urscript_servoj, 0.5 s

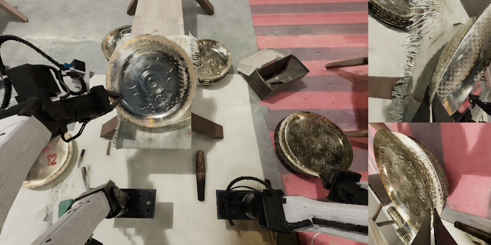R joints -88 112 44 -16 -31 13, 98 -490 105, 53 -8 -85, -84 13 -53, 5. L joints 23 69 40 -29 42 -4, 297 205 292, 63 -46 -63, 3 -80 60, 2. Camera 57 -2 708, 36 2 -93, 1 -100 -1
servoj([-1.5353, 1.9600, 0.7765, -0.2707, -0.5462, 0.2257]) # right
rq_move(242) # right
servoj([0.4049, 1.2045, 0.6990, -0.5021, 0.7267, -0.0778]) # left
rq_move(248) # left

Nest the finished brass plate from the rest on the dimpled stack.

servoj([-1.5334, 2.0831, 0.7382, -0.1758, -0.6295, 0.1022]) # right
rq_move(255) # right
servoj([0.4010, 1.2114, 0.6501, -0.3576, 0.7473, -0.0912]) # left
rq_move(255) # left
